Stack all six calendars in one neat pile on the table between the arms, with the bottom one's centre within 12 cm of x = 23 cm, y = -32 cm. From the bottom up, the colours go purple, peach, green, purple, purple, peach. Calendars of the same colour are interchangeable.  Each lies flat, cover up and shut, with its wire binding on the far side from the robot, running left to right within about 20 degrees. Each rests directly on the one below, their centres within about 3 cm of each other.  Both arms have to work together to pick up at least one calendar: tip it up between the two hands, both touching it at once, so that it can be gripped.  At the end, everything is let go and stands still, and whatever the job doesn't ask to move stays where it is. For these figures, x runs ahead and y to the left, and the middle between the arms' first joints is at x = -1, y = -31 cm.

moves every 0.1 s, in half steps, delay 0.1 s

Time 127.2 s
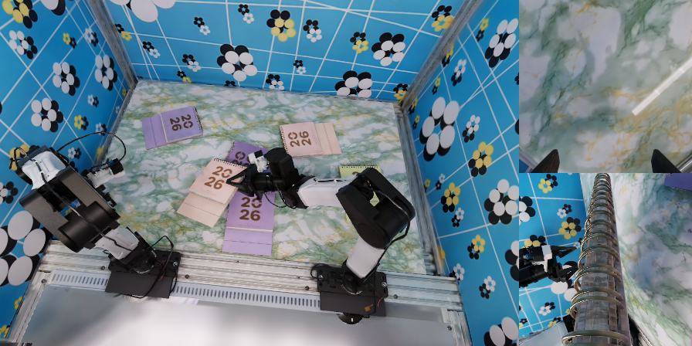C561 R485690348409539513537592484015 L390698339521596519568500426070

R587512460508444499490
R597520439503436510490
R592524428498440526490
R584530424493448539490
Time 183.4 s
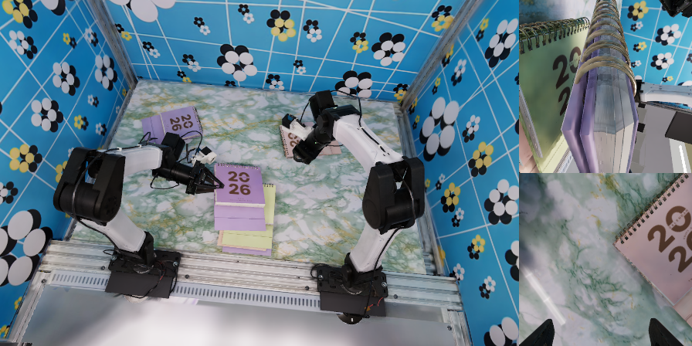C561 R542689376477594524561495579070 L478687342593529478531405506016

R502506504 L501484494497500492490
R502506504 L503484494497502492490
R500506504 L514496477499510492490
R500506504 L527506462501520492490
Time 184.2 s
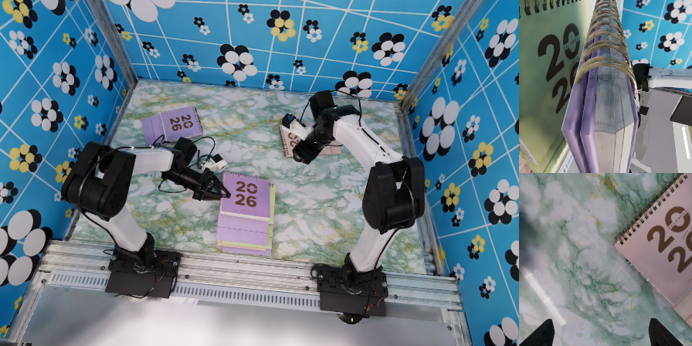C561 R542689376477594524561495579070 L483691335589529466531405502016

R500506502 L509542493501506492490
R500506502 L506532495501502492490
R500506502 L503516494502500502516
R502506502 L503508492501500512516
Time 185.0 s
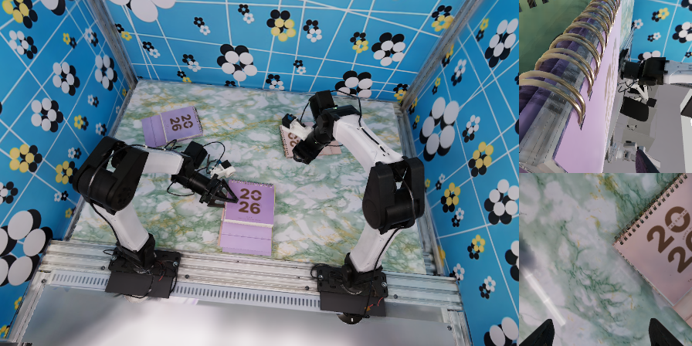C561 R542689376477594524561495579070 L487697333585535461537407498046

R500504502 L470536501501496560500
R502504502 L458534498501496560500
R502504502 L448524497502496546500
R500504502 L439516493501498532500
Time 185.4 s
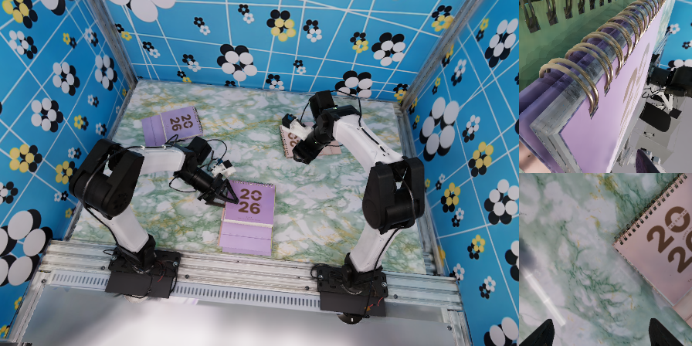C561 R542689376477594524561495579070 L485700334575554462557418496046

R500504500 L429490492500498520500
R500504500 L423466495501500514500
R502504502 L426462526515502511461
R502504502 L432472554527506510461
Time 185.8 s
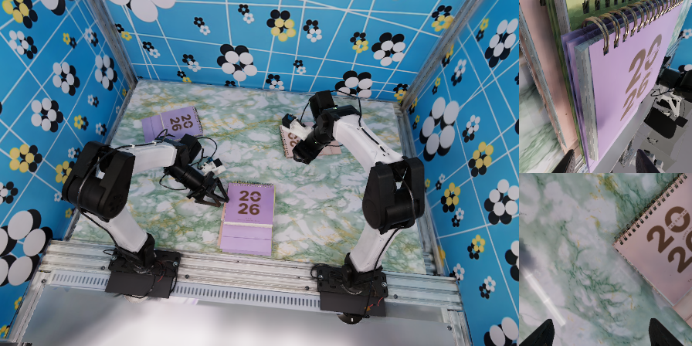C561 R542689376477594524561495579070 L477697336573559465562422498037

R500504500 L427492589537508511480
R500504500 L421506607543510512500
R500504500 L416516622547512514500
R502504502 L416516624551512514500
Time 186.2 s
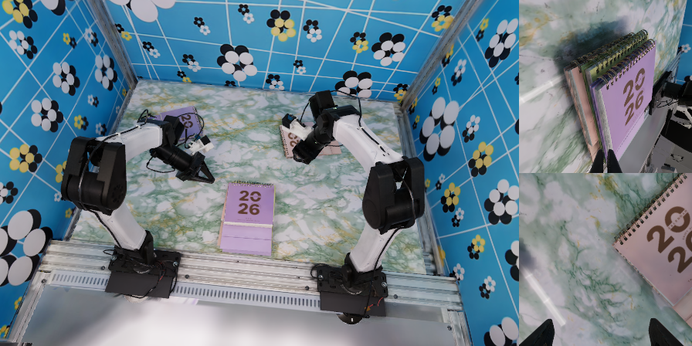C561 R542689376477594524561495579070 L468693354574564479562423482005

R502504502 L419516625553514511500
R500504500 L419518627553512511500
R500504500 L419524633555512511500
R500504500 L422526637557510511500
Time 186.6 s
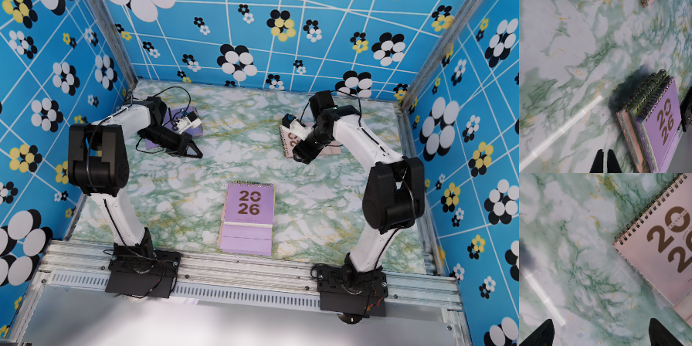C561 R542689376477594524561495579070 L457693376573568496561432460005

R502504502 L422526641559510511500
R502504502 L422526645559510511500
R500504502 L423528649559508509500
R500504500 L425528651561508507500
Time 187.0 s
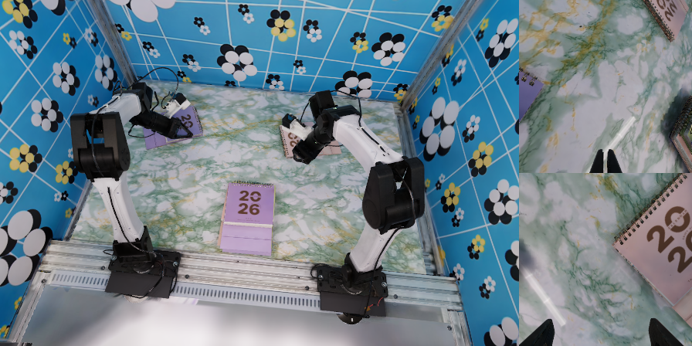C561 R542689376477594524561495579070 L445696399572568514561448441005

R500504500 L427530649561508505500
R500504500 L431526651560508503500
R500504500 L431526653560506501500
R500504502 L431526651560506501500
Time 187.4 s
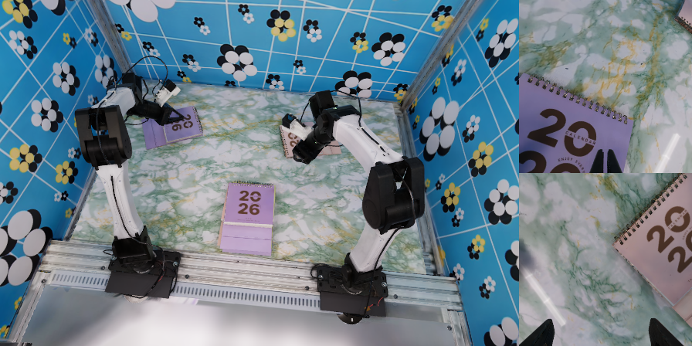C561 R542689376477594524561495579070 L434701423572562531560468427005

R500504502 L437526634556506501500
R500504502 L444524617550506500500
L459518584538504501500
R500504500 L469514561528502500500
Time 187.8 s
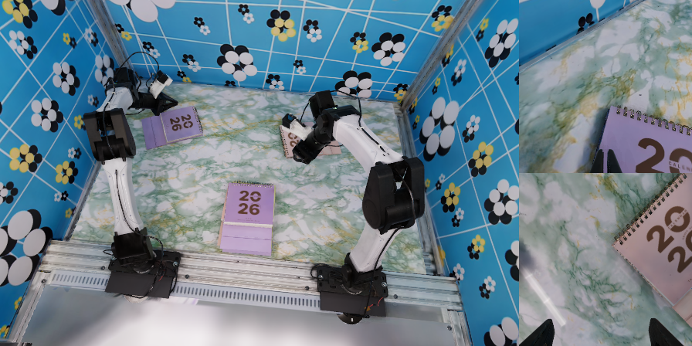C561 R542689376477594524562495579070 L425706444573551545558489419005

R500504500 L483508532516502501500
R500504500 L488506519510500501500
R500504500 L489508507
R500504500 L488510505
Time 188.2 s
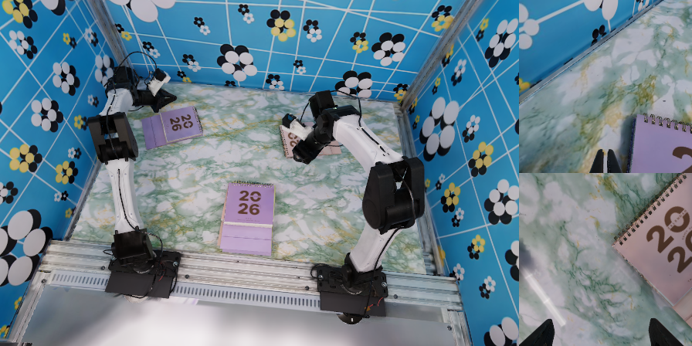C561 R542689376477594524562495579070 L423706450574547548556496418005

R500504500 L488512503
L488512503
L488512503
R500504500 L488512503
L488512503
L488512503
L488512503
L488512503
L488514503
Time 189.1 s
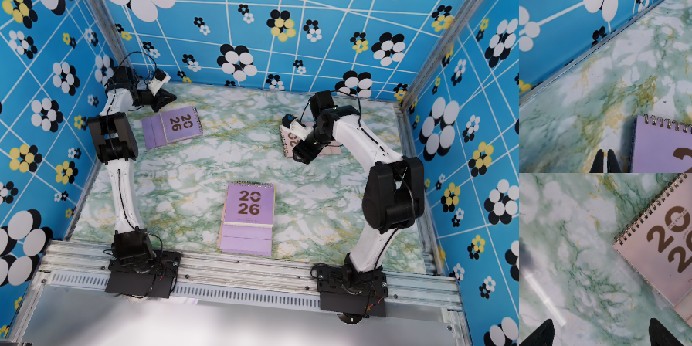C561 R542689376477594524562495579070 L423706450574546549556497418005

L490514501
L494514499
L498516498
L498516498
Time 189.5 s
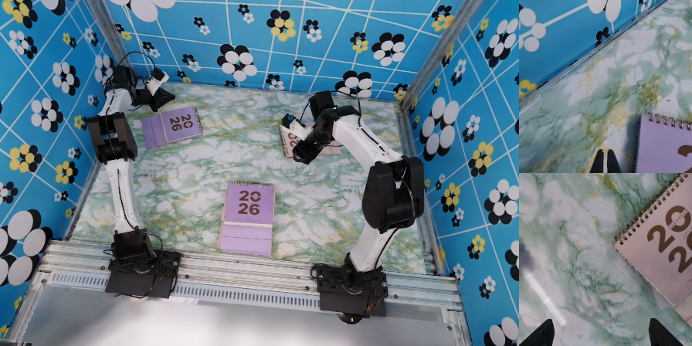C561 R542689376477594524562495579070 L422706451573546550557498418005

L500516498
L500516498
L500516498
L498516498
L498516498
L500516498
L500516498
L500514498
R479502508497506508482 L504534500
R455506514493510517482 L508552499
R414510528487520531490 L508566499
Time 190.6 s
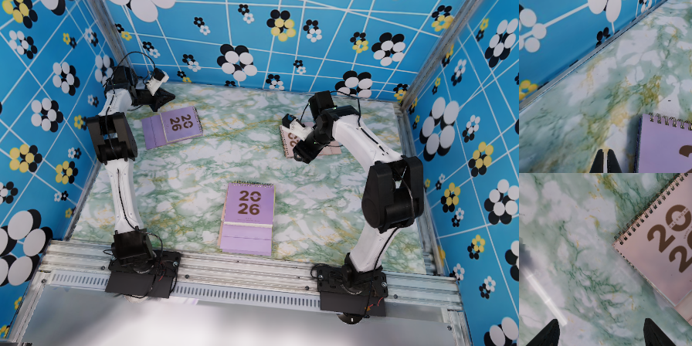C561 R542691376477595523563496577057 L422706451573546550557499418005

R377504539486526545500 L508570497494500501500
R344498550483534560500 L506564499
R330496553482540566500 L506556497
R324494557478544570500 L507556489494498501500
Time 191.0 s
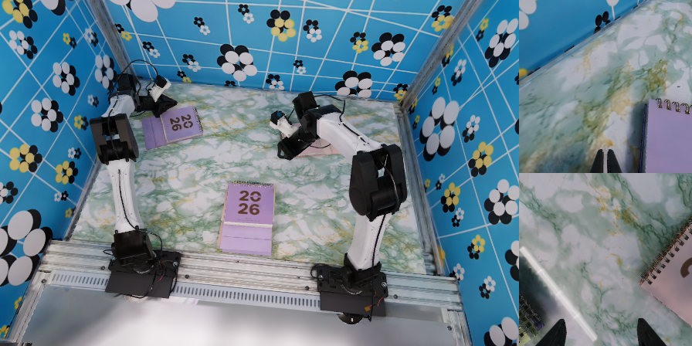C561 R526696381464592518572515568052 L422715451574546549557497418005

R322490560478546572500 L508562481490498503500
R321486562478546574500 L513564467486496503500
R319482566478546576500 L514566455480496506500
R317478570480546576500 L524566434476494504500
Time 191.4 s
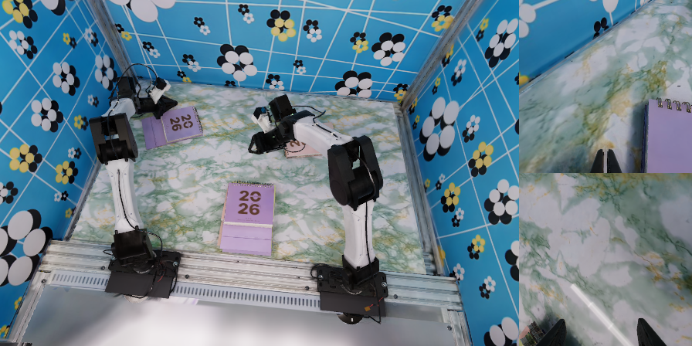C561 R501702388443580517577544546052 L422715450575541551555503417005

R318474572480546576500 L533568415470496503500
R331468569484544572500 L539568396468496503500
R345462566486540569500 L543570392468496503500
R378454557491532559500 L546570386468494503500
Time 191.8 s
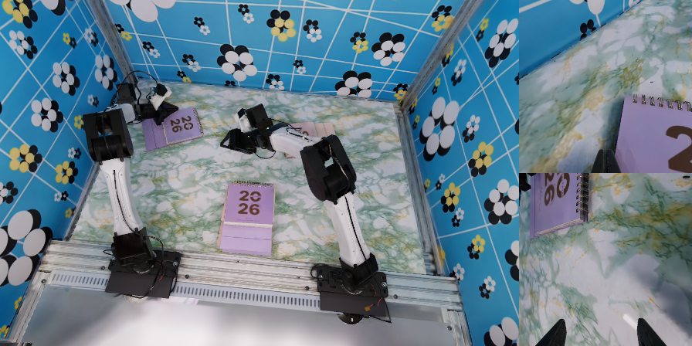C561 R476707395427564523568570521052 L425714441575541552555504417004

R404448552496526549500 L546568388470494505500
R441446541503518534500 L543568398470494505500
R465448533506512524500 L536566411468494505500
R480454522509506515500 L528562433470494505500
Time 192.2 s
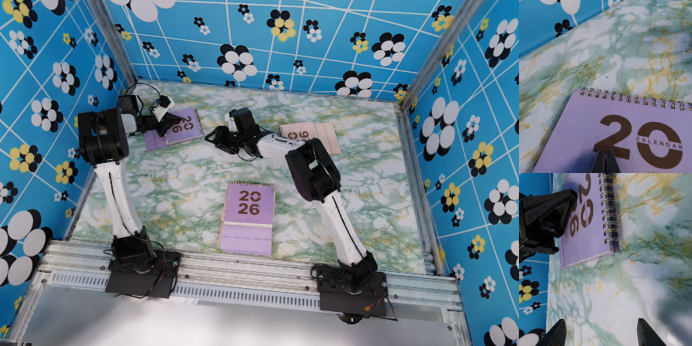C561 R463707400419551529555583508052 L430714429575540552555505417004

R483462517511504511500 L522558448468494505500
R485468515511502509500 L515536467472494504500
R487470513511500507500 L512514475476494504500
R487472511510500505500 L509498485474494504500
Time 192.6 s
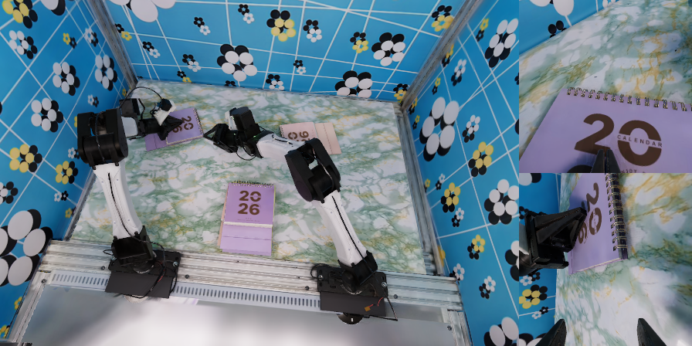C561 R463705401419549531553585506052 L431714426575540552555506417004

R487472511510500505500 L506480497476494504500
R487472511510500505500 L501460508480494504500
R487472511510500505500 L499442516486494505500
R487472511510500505500 L486440499489498513540
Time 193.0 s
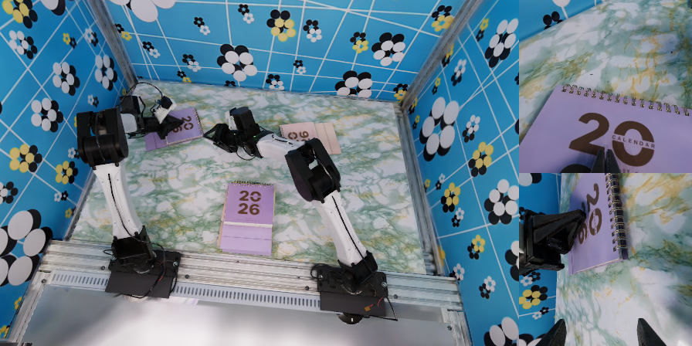C561 R463705401419549531553585506052 L431713425575544549555498417004

R487472511510500505500 L476444480490502521540
R489476509510500505500 L457450447485508533540
R490484505506498503500 L441456427482512544528
R494492503 L417466399475516556519
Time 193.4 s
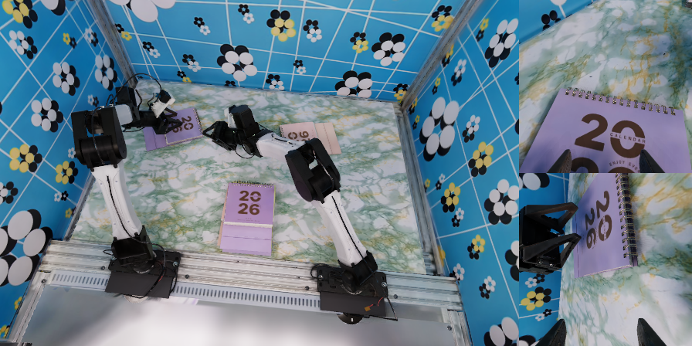C561 R462702402418546533552585508052 L429707423573552544553498415059

R496496500 L405476376469522565505
L401492356464528571500
R500506498 L398504342460532576500
R500504498 L404516346460532572500
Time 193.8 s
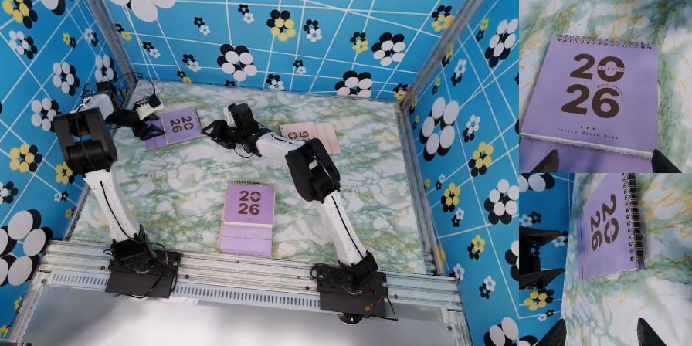C561 R461701403417545534551586510052 L414703410558575533546503411070

R500506498 L411520355464532567500
R500506498 L429524378467526555500
R500506498 L443522399472520545500
R500506498 L462508433481514532500
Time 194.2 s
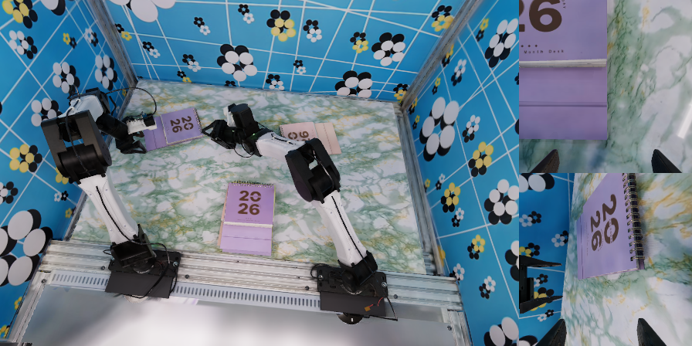C561 R461701403417545534551586510052 L402707394537591516534503406070

R500506498 L478496454488508521500
R500504498 L487486469491504513500
L492482473493502509500
L494482474493502509500
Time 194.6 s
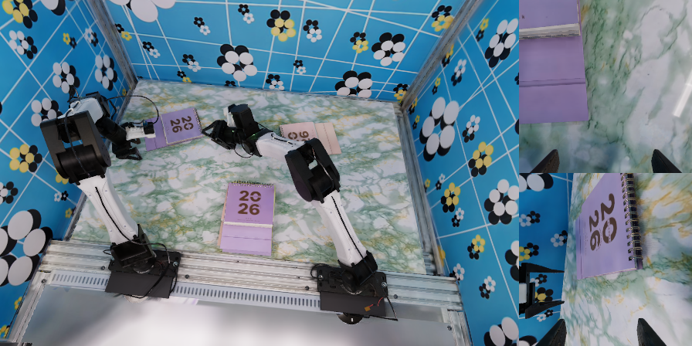C561 R461702403418546533551585509052 L399709390530595511529501404070

L494482474493500507500
L496482476493500507500
L496482476493500507500
L496482476493500507500
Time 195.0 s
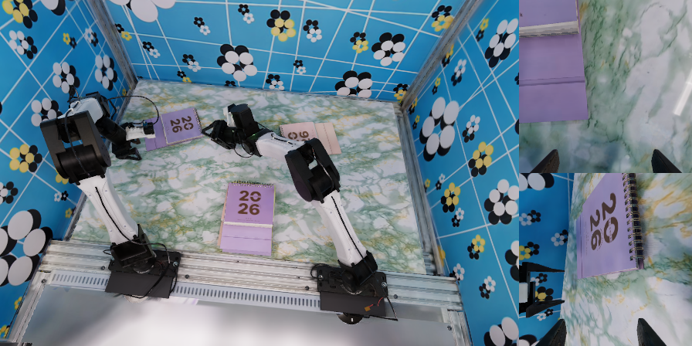C561 R461701403417545533551585510052 L398709390530595510529501404070

L496480476493500507500
L498480476493500507500
L498480476492500505500
L498480476492500505500
L498480476494500505500
L498480476494500505500
L498480476494500505500
L498480478494500505500
L498480478494500505500
L498484478494500505500
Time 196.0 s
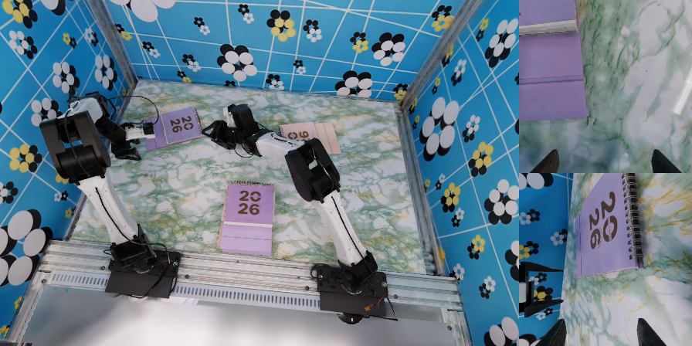C561 R461702402417546533551585510052 L398709390529595510528502404070

L498490480492500505500
L498492478492500505500
L498492480492498505500
L498492480492498503500
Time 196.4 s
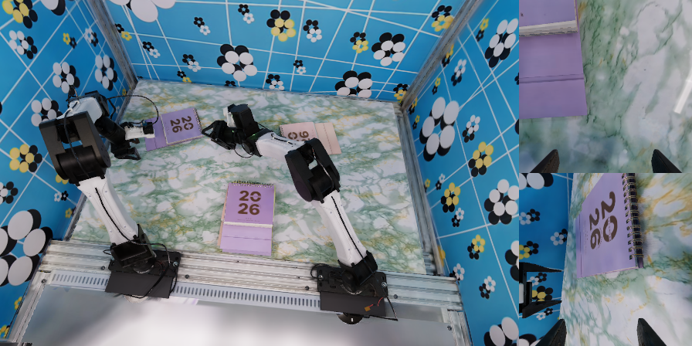C561 R461702402417546533551585510052 L398708389529595510528502404070

L500492480492500503500
L500492480492500503500
L500492482494500503500
L498492482494500503500
L498492482494500503500
L504490504495498494488
